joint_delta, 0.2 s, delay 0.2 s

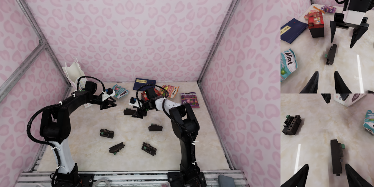R joints 22 119 82 -23 -44 -50, 398 -17 73, 7 78 -63, 100 -10 -1, 73. L joints -7 114 85 -34 53 57, 431 116 129, 16 -82 -54, -98 -21 2, 33. Camera -121 -61 880, 65 0 -76, -1 -100 -1

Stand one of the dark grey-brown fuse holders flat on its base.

R543582662369633460490 L500500500500500500499
